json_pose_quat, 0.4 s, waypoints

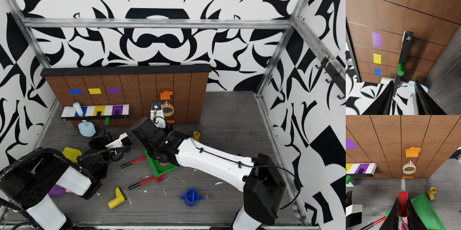R 338 -17 237, 86 3 -51, 4 -100 1, 16. L 366 207 150, 100 8 -2, 0 -24 -97, 44. Camera -127 -58 870, 63 -2 -78, 0 -100 2
{"right": {"position": [0.338, -0.017, 0.237], "rotation": [0.007, -0.870, -0.020, -0.493], "gripper": 0.016}, "left": {"position": [0.366, 0.207, 0.150], "rotation": [0.454, -0.577, 0.418, -0.535], "gripper": 0.044}}

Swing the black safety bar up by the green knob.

{"right": {"position": [0.339, -0.016, 0.238], "rotation": [0.010, -0.869, -0.019, -0.495], "gripper": 0.002}, "left": {"position": [0.366, 0.204, 0.151], "rotation": [0.451, -0.571, 0.420, -0.542]}}
